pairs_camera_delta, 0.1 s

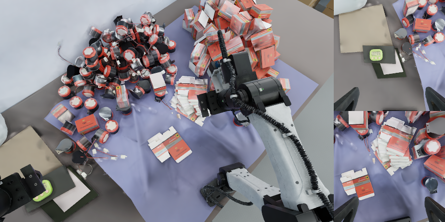R 154 -30 642, -15 3 99, 96 -26 15, 94. L -355 181 469, -26 4 97, 85 -47 24, 94. Camera 800, 0 -43 -90

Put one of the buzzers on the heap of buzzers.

R: position x=+32 y=+6 z=+19 rotation rx=+4.9 ry=+6.2 rz=+12.0
